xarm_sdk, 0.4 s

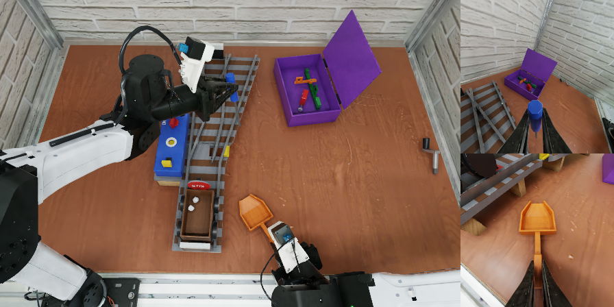R 105 -100 24, 67 38 -64, 53 -85 4, 11. L 400 9 216, 48 -86 -18, -79 -51 33, 17. Camera -6 6 716, 44 0 -90, 1 -100 0
right.set_servo_cartesian([104.6, -100.2, 23.8, 176.6, -50.1, 34.4])
right.set_gripper_position(99)
left.set_servo_cartesian([400.0, 9.2, 215.5, 118.9, -67.7, 1.8])
left.set_gripper_position(156)

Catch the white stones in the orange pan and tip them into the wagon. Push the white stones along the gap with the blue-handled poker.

right.set_servo_cartesian([103.9, -94.8, 21.6, 179.3, -50.6, 32.4])
right.set_gripper_position(314)
left.set_servo_cartesian([400.0, 9.2, 215.5, 118.8, -67.7, 1.9])
left.set_gripper_position(0)
